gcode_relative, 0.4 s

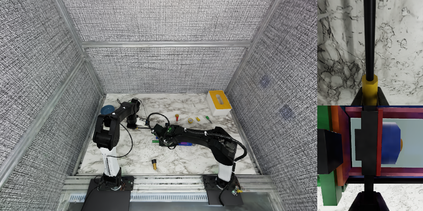R 230 6 58, 26 3 -96, -4 -100 -4, 18. L 356 240 51, 2 6 -100, -100 4 -1, 16. Camera -138 52 897, 64 0 -77, 0 -100 -1

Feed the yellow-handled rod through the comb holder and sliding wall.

T1 G91 G1 X-1.0 Y0.9 Z0.7 A0.2 B0.0 C0.2 S0.0
T2 G91 G1 X0.2 Y-2.5 Z0.1 A0.0 B0.0 C0.0 S0.0
